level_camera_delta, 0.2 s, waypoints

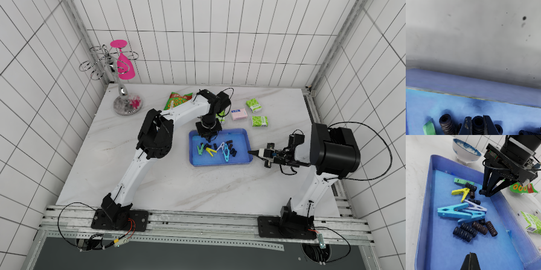R 198 782 452, -93 18 30, 19 -46 87, 0. L 20 802 545, 0 100 1, 97 -1 25, 11. Camera 833, -1 82 57, 100 1 0

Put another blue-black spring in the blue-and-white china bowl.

R502511500497502495500 L471458494501510500489
